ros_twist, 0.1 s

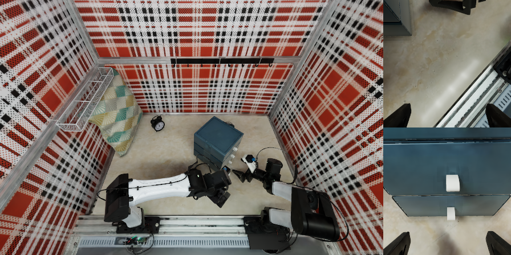R 278 -219 76, 61 70 -39, 75 -66 -2, 87. L 116 -68 149, 20 -41 -89, -73 -67 15, 87. Camera -120 49 895, 64 0 -77, 0 -100 0

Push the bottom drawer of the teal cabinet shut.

finished: true
